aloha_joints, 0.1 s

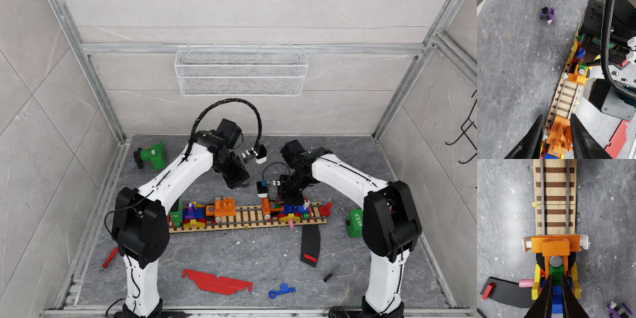R joints 26 114 89 -57 -16 -68, 347 -84 97, 0 31 -95, 100 7 2, 12. L joints -28 111 102 -59 18 34, 377 42 185, 17 -45 -88, -92 -39 2, 36. Camera -120 65 888, 64 -1 -77, 0 -100 1
[-0.496, 1.937, 1.778, -1.027, 0.311, 0.602, 0.38, 0.457, 1.985, 1.552, -0.999, -0.285, -1.182, 0.12]

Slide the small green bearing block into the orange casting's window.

[-0.496, 1.937, 1.778, -1.027, 0.311, 0.602, 0.37, 0.412, 1.969, 1.505, -1.020, -0.249, -1.243, 0.00]
